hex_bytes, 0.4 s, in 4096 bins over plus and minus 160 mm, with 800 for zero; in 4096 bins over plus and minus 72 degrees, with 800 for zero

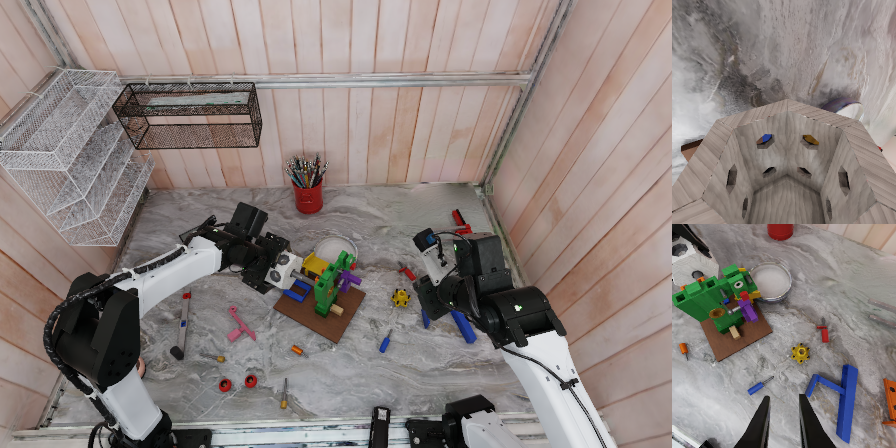R 165 618 352, -33 74 59, 87 -1 50, 19. L -145 760 483, 39 86 34, 42 -49 76, 87. Camera 858, 0 77 63, 100 1 0

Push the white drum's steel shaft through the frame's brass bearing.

800800800800800800D2A74E7F38118087AA817556
